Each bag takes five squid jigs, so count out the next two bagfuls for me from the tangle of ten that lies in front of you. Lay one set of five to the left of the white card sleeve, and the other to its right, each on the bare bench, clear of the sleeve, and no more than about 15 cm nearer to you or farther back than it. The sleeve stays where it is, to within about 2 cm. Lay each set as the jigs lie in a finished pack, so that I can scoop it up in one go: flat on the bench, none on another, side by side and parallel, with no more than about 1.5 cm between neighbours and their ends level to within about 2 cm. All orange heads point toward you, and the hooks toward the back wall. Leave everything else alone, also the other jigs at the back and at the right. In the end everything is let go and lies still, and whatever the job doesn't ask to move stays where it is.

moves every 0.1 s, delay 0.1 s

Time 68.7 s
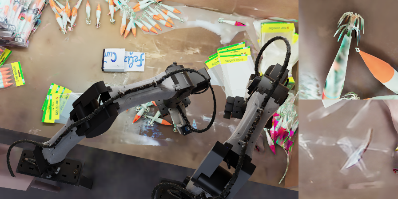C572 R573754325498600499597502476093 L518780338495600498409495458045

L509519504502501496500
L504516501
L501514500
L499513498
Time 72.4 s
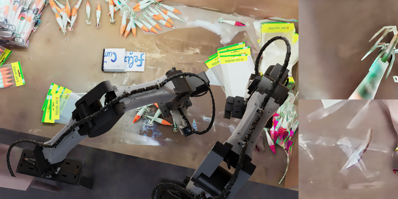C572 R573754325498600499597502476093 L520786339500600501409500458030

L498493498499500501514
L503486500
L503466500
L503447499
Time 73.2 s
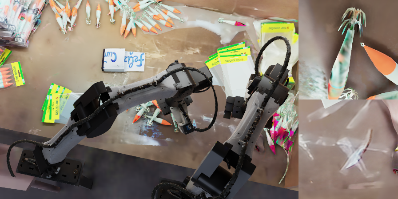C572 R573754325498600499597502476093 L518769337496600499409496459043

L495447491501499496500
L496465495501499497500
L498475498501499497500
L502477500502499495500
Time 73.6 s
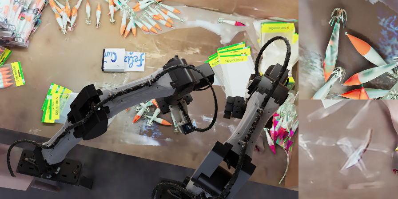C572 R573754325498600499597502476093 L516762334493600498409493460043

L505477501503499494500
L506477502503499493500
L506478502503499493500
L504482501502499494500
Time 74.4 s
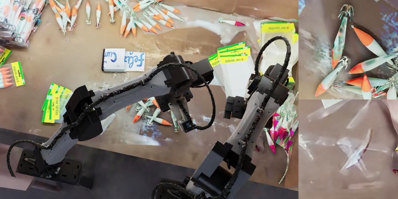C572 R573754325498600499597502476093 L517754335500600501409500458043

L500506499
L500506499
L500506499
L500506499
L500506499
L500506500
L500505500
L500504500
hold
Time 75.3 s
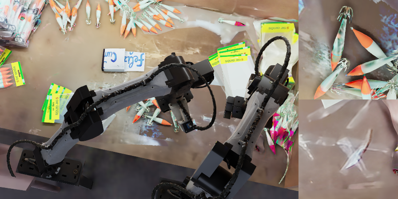C572 R573754325498600499597502476093 L517756335499600500409499458043

hold
hold
hold
L503509498500506500485
L506519496500511500485
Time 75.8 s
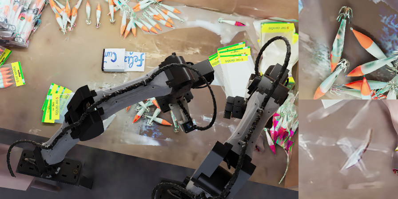C572 R573754325498600499597502476093 L517756335499600500409499459037

L511538493500518500491
L516552491501524498500
L516557495501520497500
L516554500502515496500
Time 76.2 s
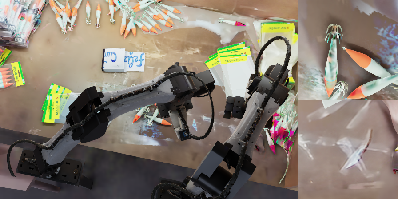C572 R573754325498600499597502476093 L518771330494600498403494475029

L516538505502509494500
L514526507502505494500
L511512506502503494500
L508505505502502496500
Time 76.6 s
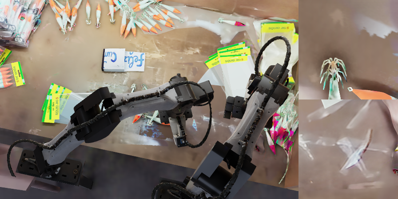C572 R573754325498600499597502476093 L520781331497600499402497481029

L505502504501502497500
L504500503
L502500503
L502500502
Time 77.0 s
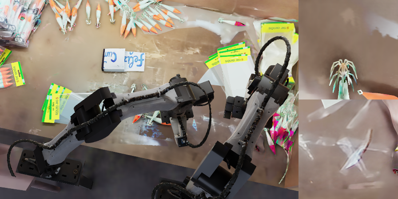C572 R573754325498600499597502476093 L521782331498600500402498481029

L501500502
hold
hold
hold
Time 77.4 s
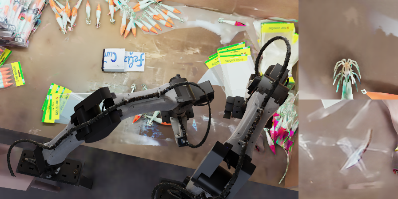C572 R573754325498600499597502476093 L522782331499600500401499483029

hold
L499505506
L499509511
L498513514
L497516515
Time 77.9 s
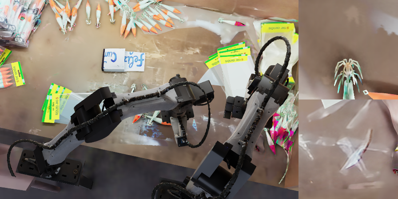C572 R573754325498600499597502476093 L522783332500600500401500484029

L497513514
L498508512
L499504510
L499503509
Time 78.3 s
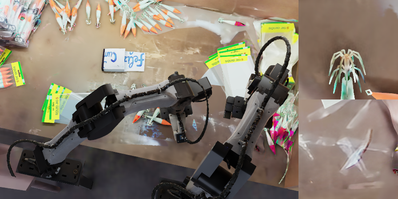C572 R573754325498600499597502476093 L521786335499600500401499484029

L500502507
L500502506
L501501506
L501501506
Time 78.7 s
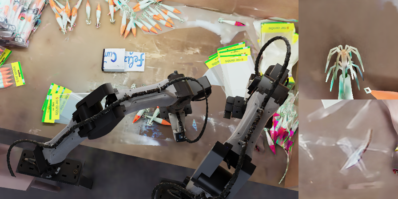C572 R573754325498600499597502476093 L521786336499600499401499484029

L501501506
L501500505
L501500504
L500500503
L500500502
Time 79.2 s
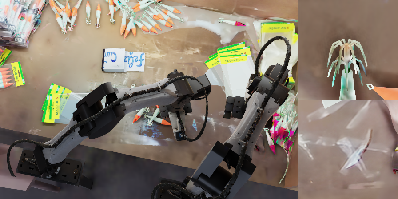C572 R573754325498600499597502476093 L521786337499600499401499483029

hold
hold
L500500501501500500480
L500499501501500500480
L499499501501500501489
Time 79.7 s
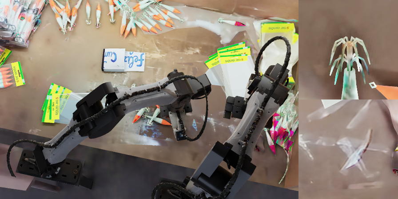C572 R573754325498600499597502476093 L521786337500600500401500483014

L499499500501500501495
L499499500501500501495
L499499500500500501495
L499492500500500501504
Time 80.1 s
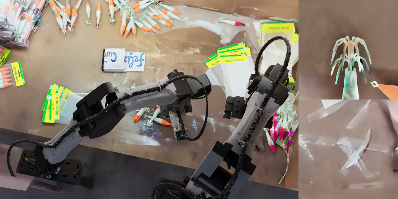C572 R573754325498600499597502476093 L521786337500600500401500483014

L499484499
L498464499
L497447498
L481438505499483500500
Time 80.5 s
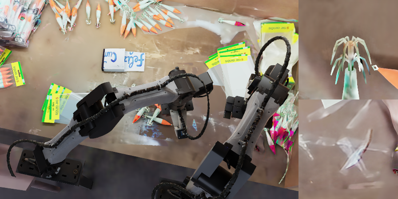C572 R573754325498600499597502476093 L523780338499600501401500483014

L463436512499466500500
R487500502501502500460 L444453519498448501500
R475500504502504499460 L437468524499437500500
R452500508505508499472 L436485523499432500500
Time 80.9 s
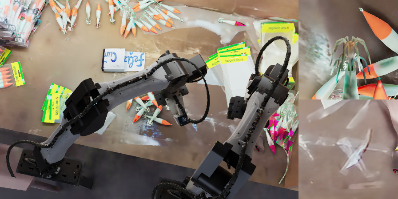C572 R572754326499600499597501475054 L510766345499600500416499445014

R433499510507511498491 L441494523500430499500
R422498512508516497495 L447495526502428497500
R420499513509520497500 L450492529504428496500
R421501513509524498500 L451490531505427496500
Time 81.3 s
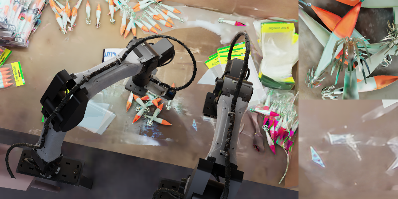C572 R546754330501600506596501473045 L489768354494600496472495404014

R424502513509526497500 L452490531505428496500
R425501514509527497500 L451492530505428496500
R426501515509528496500 L450493529505428497500
R428501518509528496500 L450493529505428497500
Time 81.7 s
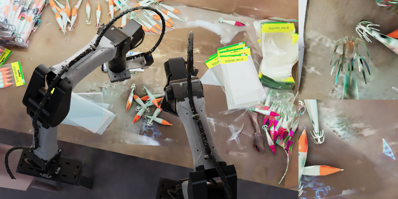C572 R518754332505599511592500460045 L471768364496600496544498410014

R430500520510528495500 L450493529505428497500
R445498517510525496500 L451495529505430498500
R459498513508521496500 L451496528505431498500
R483498507506516497500 L466505521505446498500
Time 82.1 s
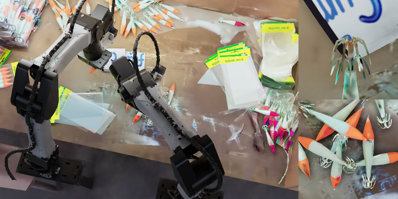C572 R495755337509598517583502445045 L452768374498600496592501462014

R497498503504511497500 L479515515504461498500
R505498499502507497500 L495515507503478498500
R505498499501504497500 L501511503502488499500
R504498499501502497500 L503505502502494499500
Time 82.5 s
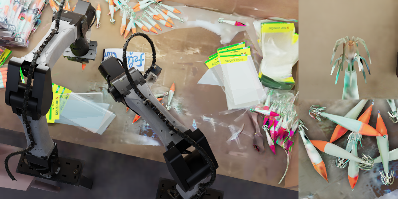C572 R494755338511598519578503438045 L446772377498600497600501492014

R504498499501501497500 L503502501502497498500
R503499499 L503502500
L503502499
L503500499
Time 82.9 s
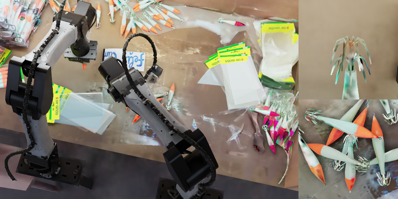C572 R494755338514597519577502437045 L446772378499600498600501494014

L502499500
L502498500
L501497500
L501497500
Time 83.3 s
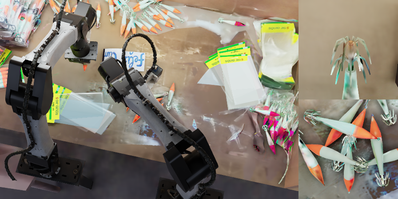C572 R495755338514597519577501437045 L447773378500600498600500495014

L501496500
L501496500
L500496500
L500497500
L501497501
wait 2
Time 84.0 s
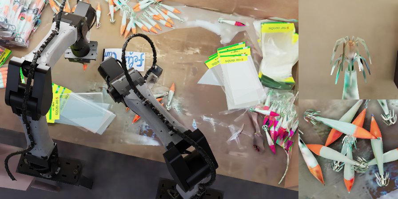C572 R495755338514597519577501437045 L447772378500600499600500495014

hold
R493507505497493503479 L499511501
R486515510493485505479 L498522500
R474533520486472508490 L498529500
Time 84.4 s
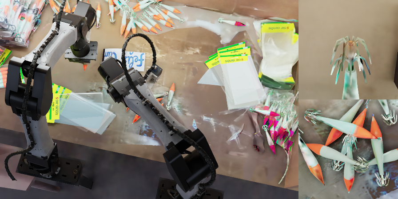C572 R493755338512598518580501440025 L447774378500600499600500495014

R463548528480461511500 L498531501
R468559524483466510500 L499527504
R475562515487473509500 L499526504
R485547505494483508500 L499524502
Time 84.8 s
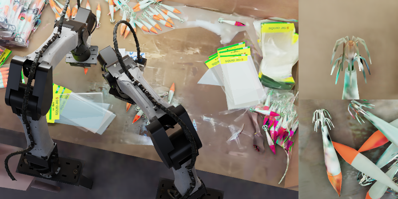C572 R486772346504600502594497466025 L447779378501600501600499495014

R490536503497490506500 L498522501
R495523502499495505500 L498520499497500501500
R496515502499497504500 L499519498497501501500
R498511500498498503500 L498518497497501501500
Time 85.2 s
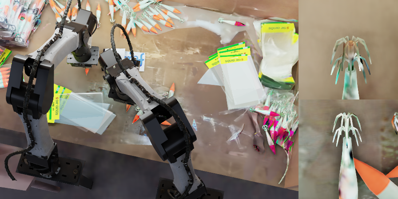C572 R484779347500600502597500474025 L447782378501600502600499495014

R500510499498499502500 L498516497496500502500
R501510498497500501500 L498515497496500502500
R501509498497500501500 L498514497496500501500
R501508497 L499512498497501501500
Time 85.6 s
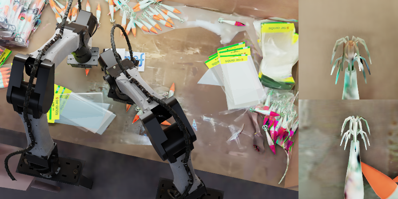C572 R483779347499600502597501475025 L447783378501600501600499495014

R501506497 L499512498497501501500
R501503499 L499510498497500501500
L499507499
L499502500
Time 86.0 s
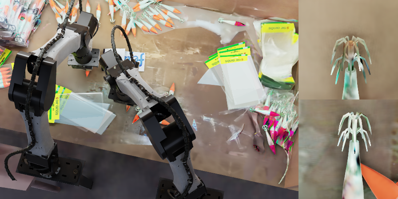C572 R483781346499600500597501475025 L447786377500600498600500495014

hold
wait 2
R503505500
R505510500
R505512500
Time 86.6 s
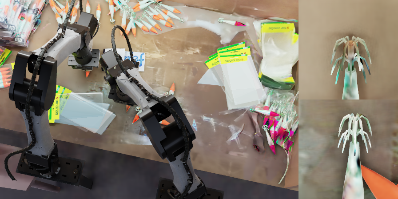C572 R484782346499600500597501475025 L447786377500600498600500495014

R503511500
R499509501
R498507500
R498505500
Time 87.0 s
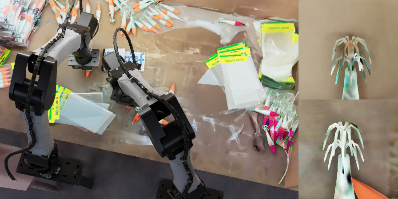C572 R485785347499600499597501475025 L447786377500600498600500495014

R499503499
R500502500
R500502500
R500502500
R500502499
R500502500
R500502500
R500502500501500500484 L501499500501500500514
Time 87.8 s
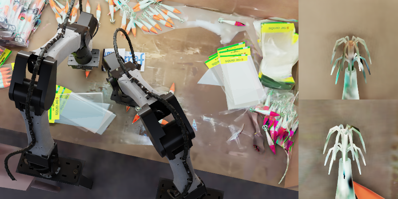C572 R485785347499600500597501475025 L447786378500600498600500495014

R500502499500500500484 L500499500500500500506
R500502499500500500492
R501502499500500500495
R501502499500500500495
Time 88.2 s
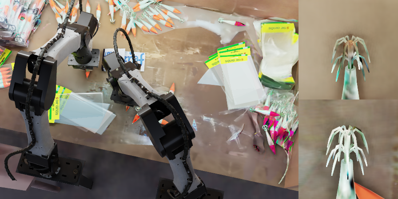C572 R484785347498600500597502475015 L447786378500600498600500495021

R500502499500500500495
R500502499500500500504
R500502499
R500502499
R500502499
R500495499 L500492500
R500488499 L500485500
R501472499 L500468499
R501456499 L499453497
